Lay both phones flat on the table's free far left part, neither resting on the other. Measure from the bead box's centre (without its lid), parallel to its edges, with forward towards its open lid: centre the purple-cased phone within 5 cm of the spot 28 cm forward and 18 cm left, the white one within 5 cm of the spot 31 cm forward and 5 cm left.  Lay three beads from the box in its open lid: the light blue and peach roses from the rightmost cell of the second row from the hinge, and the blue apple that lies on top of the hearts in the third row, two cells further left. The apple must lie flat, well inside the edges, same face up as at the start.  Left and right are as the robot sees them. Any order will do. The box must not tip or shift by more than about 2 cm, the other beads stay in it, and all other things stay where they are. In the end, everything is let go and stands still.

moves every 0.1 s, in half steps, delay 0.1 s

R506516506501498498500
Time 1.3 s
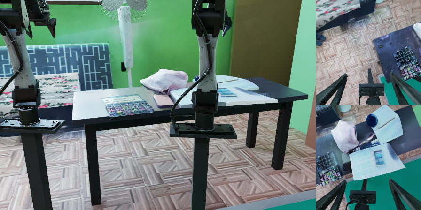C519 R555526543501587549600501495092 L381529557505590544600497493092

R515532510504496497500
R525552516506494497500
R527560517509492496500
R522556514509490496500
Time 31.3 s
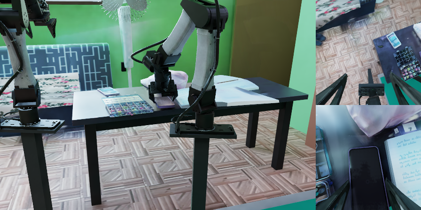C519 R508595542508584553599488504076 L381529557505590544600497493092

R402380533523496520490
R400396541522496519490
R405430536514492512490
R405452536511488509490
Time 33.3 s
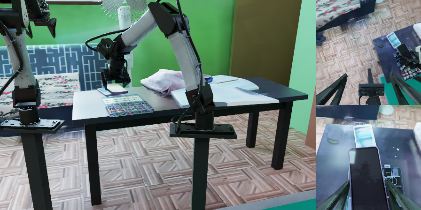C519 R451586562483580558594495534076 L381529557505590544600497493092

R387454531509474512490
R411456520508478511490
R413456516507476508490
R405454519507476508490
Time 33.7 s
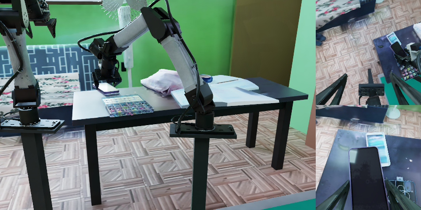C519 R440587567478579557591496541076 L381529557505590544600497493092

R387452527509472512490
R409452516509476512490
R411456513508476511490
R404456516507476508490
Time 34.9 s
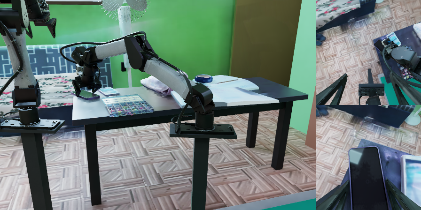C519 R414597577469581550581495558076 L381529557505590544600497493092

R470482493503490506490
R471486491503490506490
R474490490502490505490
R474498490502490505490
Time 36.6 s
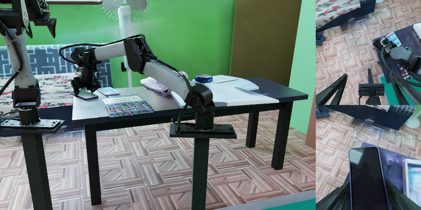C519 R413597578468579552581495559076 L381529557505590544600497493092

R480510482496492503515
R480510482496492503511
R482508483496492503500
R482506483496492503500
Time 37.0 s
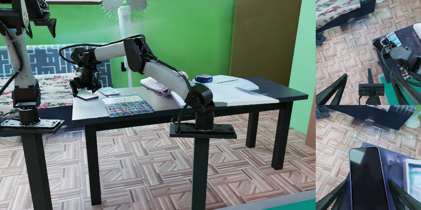C519 R413598578468579552581495559088 L381529557505590544600497493092

R482508483496492503500
R484484480496492503500
R487460479496492503500
R507426467496484498500
R521392461497478496500
R539388453498468492500
R546384454502462492500
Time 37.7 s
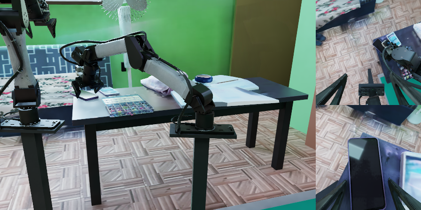C519 R419595572473585545577491563088 L381529557505590544600497493092

R536400463502464496500
R543424467501462494500
R555446462500460488500
R541454468500464491500
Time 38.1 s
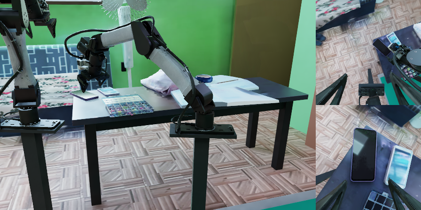C519 R429589567475589538565486574088 L381529557505590544600497493092

R541448468501462494500
R549446461500458491500
R539446467501464494500
R541444468501462494500
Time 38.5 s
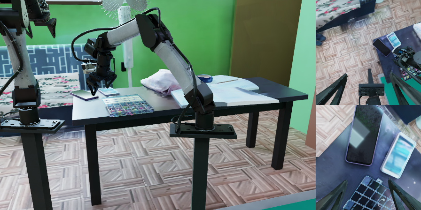C519 R438589562479592533552482584088 L381529557505590544600497493092

R549450461499460490500
R543454464499466493500
R543454467499464493460
R553456463499460490460
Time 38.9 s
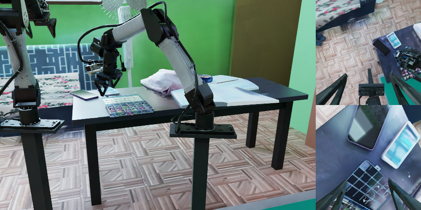C519 R447588557484595527538480590069 L381529557505590544600497493092

R542458466498464495460
R543456467498462495464
R551460462498460492475
R542462466498466495492
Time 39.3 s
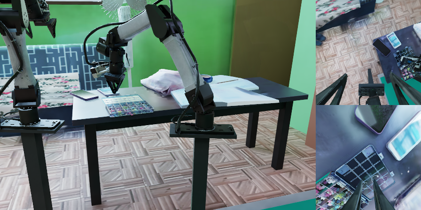C519 R458588552490597522522481596015 L381529557505590544600497493092

R545462468499464493500
R553464461499460490500
R545466468499466493500
R547466469499464493500
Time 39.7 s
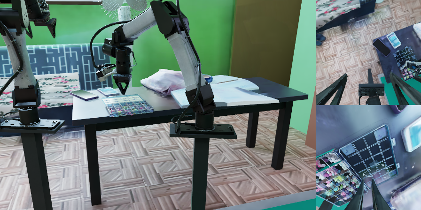C519 R467587547496598517505483598014 L381529557505590544600497493092

R556468465500462488500
R549470470499466490500
R549470472500464491500
R551474473500464491500
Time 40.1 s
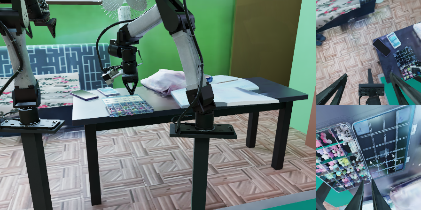C519 R475587542502599514490486599014 L381529557505590544600497493092

R549476472499468490500
R539482478499472490500
R530490482498474492500
R528494483498478492500
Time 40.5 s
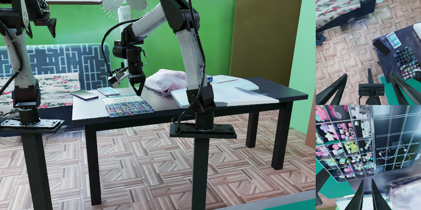C519 R483588538508599512476490597014 L381529557505590544600497493092

R522492485498482495500
R512492491498486499500
R504492493499490502500
R499494497499492502500
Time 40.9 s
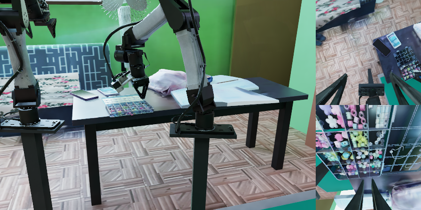C519 R486590537513599510471494595014 L381529557505590544600497493092

R499498497497494501500
R497504496496494500500
R497508496496494500500
R497506496496496500500
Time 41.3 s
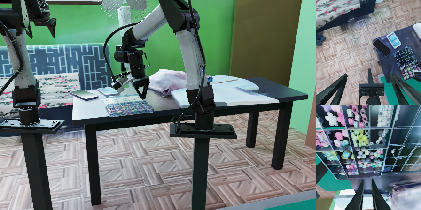C519 R486591537514599510470495595014 L381529557505590544600497493092

R497500496
R497496496
R495494497498496504500
R495494497498496504500
R495496497498496504500
R496494498498496504500
R497494496498496504500
R497494496498496504500
R496494495498496504500
R496496495498496504500
R496496495498496504500
R496494495498496504500
R496494495498496504500
R496494495498496504500
R496494495498496504500
R496496495498496504500
R496496495
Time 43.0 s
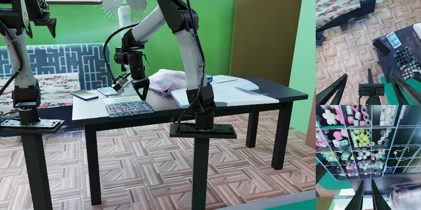C519 R487591537515598509469496595014 L381529557505590544600497493092

R497496496
R497494496
R496494498
R496494498
R496494498
R496494498
R496494498
R502498496498498499500
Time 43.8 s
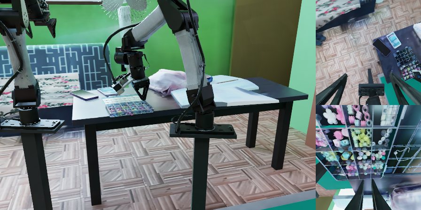C519 R487591537515598509469496595014 L381529557505590544600497493092

R507502495497500496500
R512504495498500495500
R515506494498500492500
R512510495498500492500
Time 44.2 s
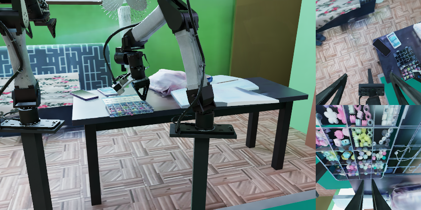C519 R487591536515598509468497595014 L381529557505590544600497493092

R508514498497500494500
R508520498496500491500
R510526499496500491500
R509522500498500492500
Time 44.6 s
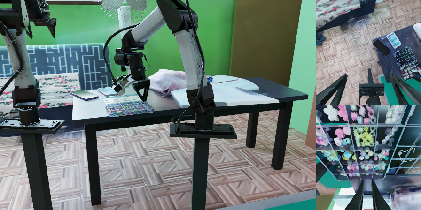C519 R488593536517598507468499595014 L381529557505590544600497493092

R507520499498500492500
R509522500498500492500
R507522499498500492500
R507522499498500492500
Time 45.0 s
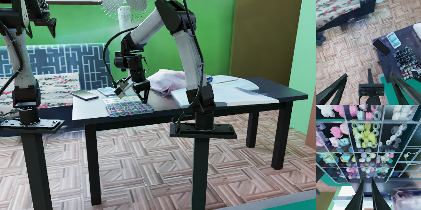C519 R488595536520598506468501595014 L381529557505590544600497493092

R509522500498500492500
R508522502498500492500
R506522501499500493500
R505518503499500493500
